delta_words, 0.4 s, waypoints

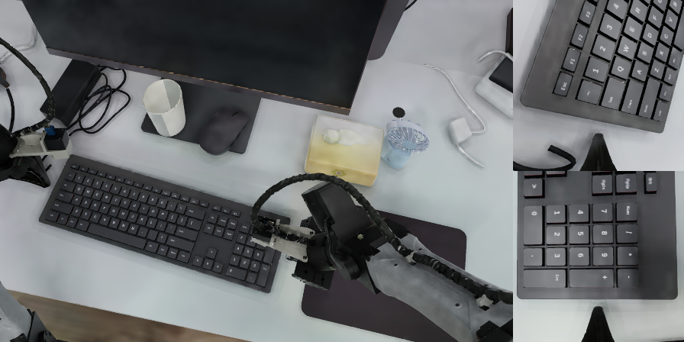R 61 794 180, -43 89 12, 30 1 95, 0. L -391 796 319, 41 87 -28, 3 -32 -95, 0. Camera 811, 0 92 39, 100 0 0

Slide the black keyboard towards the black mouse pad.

R left 8 away 3 tipaway 0 L right 9 up 1 near 3 tipaway 0
